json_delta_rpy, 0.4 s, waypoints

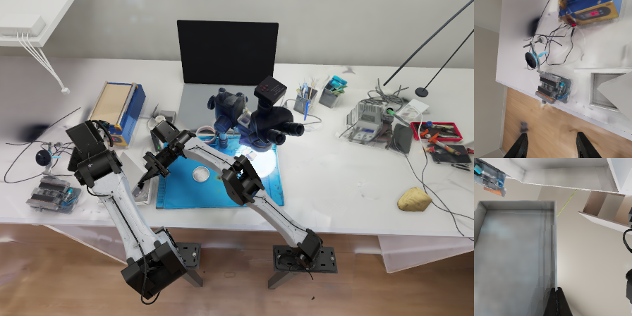R 212 334 139, -69 69 -22, -60 -72 -36, 2. L 191 441 287, 35 67 -65, 13 -72 -68, 47. Camera -171 4 928, 52 1 -85, 3 -100 1

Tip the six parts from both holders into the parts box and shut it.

{"right": {"position": {"x": 2.1, "y": -3.5, "z": 2.8}, "rotation": {"roll": 1.0, "pitch": 1.1, "yaw": 0.5}, "grip": 0.00}, "left": {"position": {"x": -0.1, "y": -0.1, "z": 0.2}, "grip": 0.49}}
